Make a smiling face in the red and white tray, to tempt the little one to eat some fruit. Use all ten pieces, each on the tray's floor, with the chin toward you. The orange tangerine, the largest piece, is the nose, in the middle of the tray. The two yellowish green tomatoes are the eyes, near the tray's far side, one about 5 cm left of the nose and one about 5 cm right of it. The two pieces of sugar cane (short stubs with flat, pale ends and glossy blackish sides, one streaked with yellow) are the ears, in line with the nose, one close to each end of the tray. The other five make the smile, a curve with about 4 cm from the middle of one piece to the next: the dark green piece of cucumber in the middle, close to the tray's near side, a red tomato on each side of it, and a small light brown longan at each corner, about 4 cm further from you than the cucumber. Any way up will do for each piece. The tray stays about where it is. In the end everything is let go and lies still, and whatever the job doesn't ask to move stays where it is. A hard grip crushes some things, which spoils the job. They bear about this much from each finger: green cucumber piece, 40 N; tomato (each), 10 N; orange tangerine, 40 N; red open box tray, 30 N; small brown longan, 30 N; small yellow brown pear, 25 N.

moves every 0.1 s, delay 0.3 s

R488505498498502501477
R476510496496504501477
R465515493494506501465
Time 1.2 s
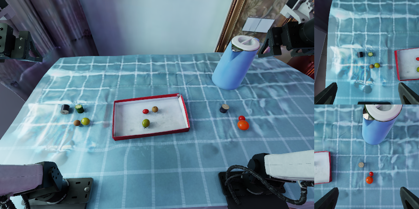C553 R584561340499587548600498506089 L407560329497587548600501505094

R463515491494509501476
R469512491495512501487
R471512490496514501500
R471514490495515500500
R469517490494514500500
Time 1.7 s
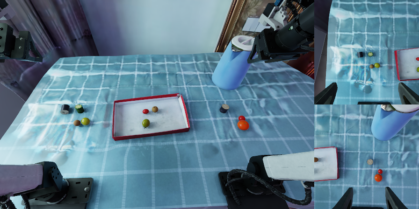C553 R569567338497591542600501507049 L407560329497587548600501505094

R469518491494514500500
R470521491493514500500
R470522491493514499500
R470521492493514499500
R469522492494514499500
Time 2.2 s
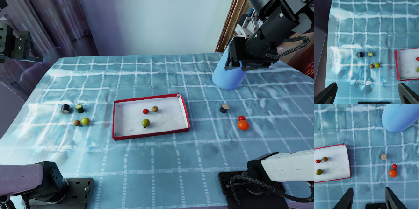C553 R554572335498593536600503498048 L407560329497587548600501505094

R470521492494514499500
R470521492494513499500
R469521493494513499500
R468521494495512499500
R466520495496512500500
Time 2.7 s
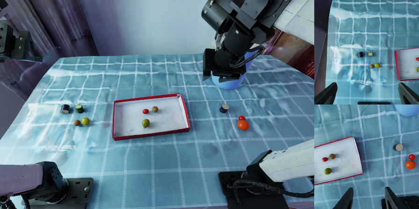C553 R538581331500596527599503488048 L407560329497587548600501505094

R464518497497511501500
R463516498497511502500
R461516498497511503500
R460518496497511503500
R460519495496510504500
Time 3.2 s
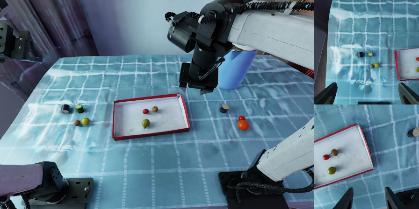C553 R525592328505598517598499478048 L407560329497587548600501505094

R460520494495510504500
R460521494495510504500
R460522494495510504500
R460524493494509503500
R461526493494509503500
